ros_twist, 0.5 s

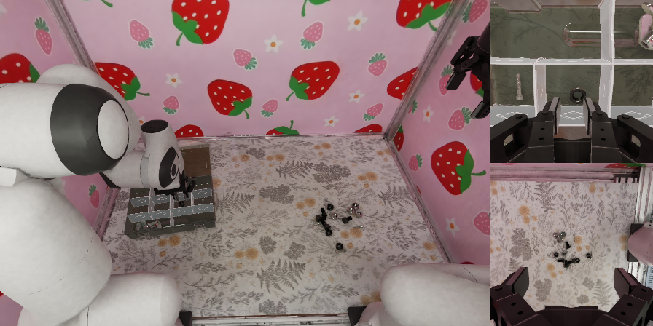R 321 -385 519, 0 0 -100, -100 -1 0, 85. L 420 286 64, 0 0 -100, -12 99 0, 24. Camera -114 53 866, 64 0 -77, -2 -100 -2

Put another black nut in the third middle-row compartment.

right_twist: {linear: {x: 0.000, y: 0.000, z: 0.000}, angular: {x: 0.00, y: 0.00, z: 0.00}}
right_gripper: {position: 0.085}
left_twist: {linear: {x: -0.036, y: -0.132, z: 0.063}, angular: {x: 0.00, y: 0.00, z: -0.03}}
left_gripper: {position: 0.033}
